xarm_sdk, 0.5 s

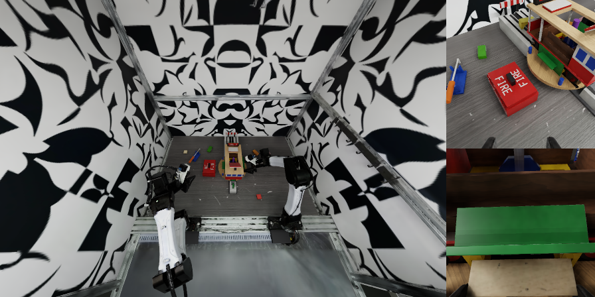R 369 -89 72, 1 92 -39, 100 -1 0, 74. L 212 255 242, 74 -49 -46, -55 -84 0, 36. Camera -116 79 904, 62 -1 -78, -1 -100 1
right.set_servo_cartesian([369.5, -88.6, 71.6, -179.7, -67.2, 89.0])
right.set_gripper_position(693)
left.set_servo_cartesian([212.1, 255.2, 241.5, 179.8, -62.9, -33.2])
left.set_gripper_position(339)

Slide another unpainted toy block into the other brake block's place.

right.set_servo_cartesian([370.6, -77.5, 71.7, -180.7, -66.6, 89.7])
right.set_gripper_position(309)
left.set_servo_cartesian([212.0, 254.9, 241.3, 179.7, -62.8, -33.1])
left.set_gripper_position(345)
